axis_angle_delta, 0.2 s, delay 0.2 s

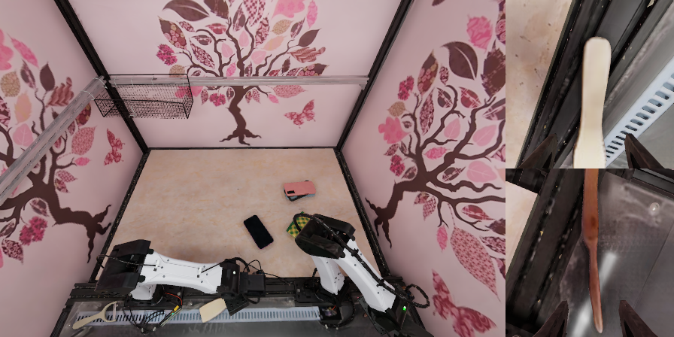R -61 -462 37, 17 -36 -92, -92 -38 -2, 47. L -12 16 44, 0 2 -100, -90 -43 0, 62. Camera -130 -45 877, 64 -2 -77, -2 -100 0

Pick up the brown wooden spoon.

right position: 0.2 -0.2 -2.6; rotation: -0.95 -0.20 0.24 1.9; gripper: 4.6
left position: -0.1 -0.4 -3.6; rotation: 0.46 0.26 -0.85 0.4; gripper: 6.2
